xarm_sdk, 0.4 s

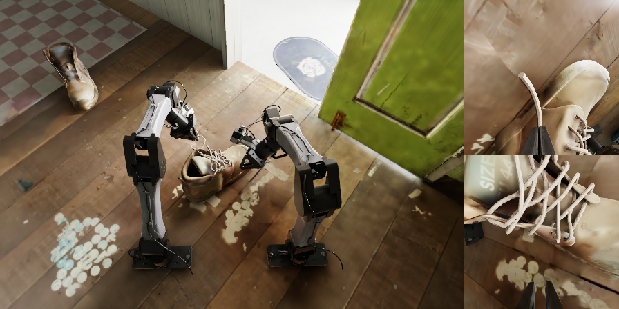R 284 -56 154, -11 64 -76, 83 -36 -43, 12. L 424 125 127, -8 -45 -89, 7 -89 44, 4. Camera -173 -31 1008, 51 1 -86, -1 -100 -3
right.set_servo_cartesian([283.9, -56.2, 153.7, -150.3, -29.3, 50.7])
right.set_gripper_position(115)
left.set_servo_cartesian([423.6, 125.5, 126.8, 153.5, 5.8, 1.6])
left.set_gripper_position(34)

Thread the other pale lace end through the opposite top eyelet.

right.set_servo_cartesian([283.7, -56.2, 153.8, -150.3, -29.3, 50.7])
right.set_gripper_position(109)
left.set_servo_cartesian([438.6, 115.2, 145.3, 156.1, -8.5, -18.8])
left.set_gripper_position(0)
